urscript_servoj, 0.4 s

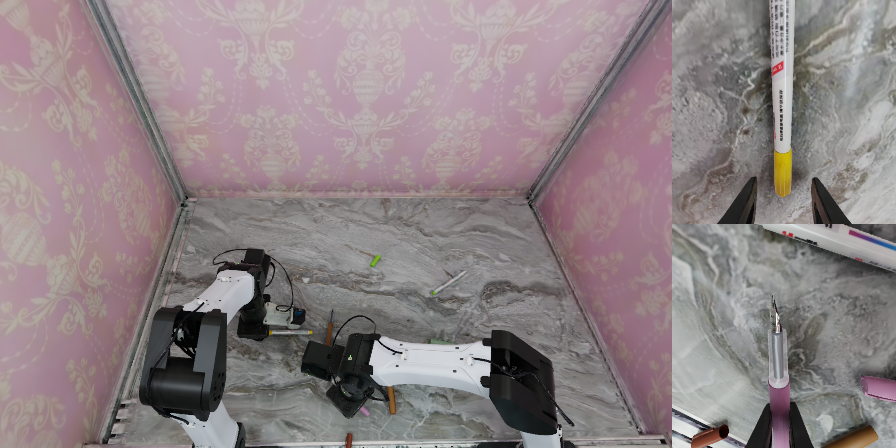R joints 72 117 86 -58 1 27, 120 56 29, 1 0 -100, 71 -71 0, 10. L joints -6 98 58 -51 0 85, 277 275 22, -1 0 -100, -100 0 1, 36. Camera -93 111 891, 63 -3 -78, -2 -100 2
servoj([1.2522, 2.0506, 1.5003, -1.0186, 0.0104, 0.4632]) # right
rq_move(227) # right
servoj([-0.1056, 1.7067, 1.0189, -0.8965, 0.0054, 1.4824]) # left
rq_move(155) # left

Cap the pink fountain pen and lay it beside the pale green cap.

servoj([1.0821, 1.7301, 1.2392, -1.0124, -0.1994, 0.2929]) # right
rq_move(244) # right
servoj([-0.2418, 1.6018, 1.1206, -1.0835, 0.0031, 1.2852]) # left
